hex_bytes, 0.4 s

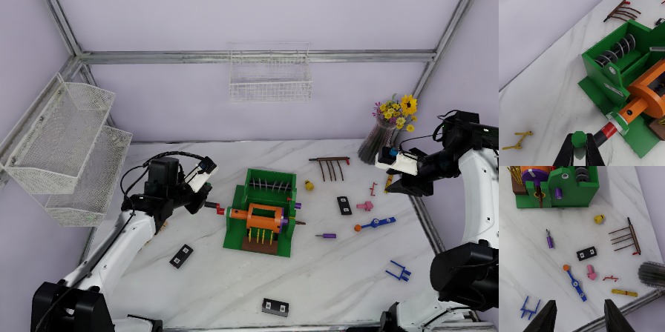R 370 594 446, -40 86 32, 26 -23 94, 43. L -121 674 480, 47 60 65, 69 20 -69, 12. Camera 878, 0 77 64, 100 0 0

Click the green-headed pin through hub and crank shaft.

8087FE7F87FF8017F68977729D39856CB9E171AFFF
